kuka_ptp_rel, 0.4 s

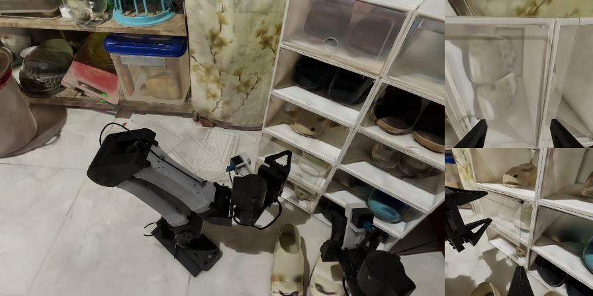R joints 68 74 29 36 22 3, 208 26 207, 70 70 -15, 71 -70 0, 0. L joints -55 56 10 45 -61 -89, 261 196 207, 99 10 0, 0 -3 100, 70. Camera -196 5 786, 50 45 -74, 67 -74 0

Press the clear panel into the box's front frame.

R: PTP_REL {A1 -1.27, A2 8.65, A3 5.40, A4 4.22, A5 -2.03, A6 -0.57}
L: PTP_REL {A1 4.94, A2 4.27, A3 -0.46, A4 5.18, A5 7.14, A6 -0.52}
L: GRIP(63.7)
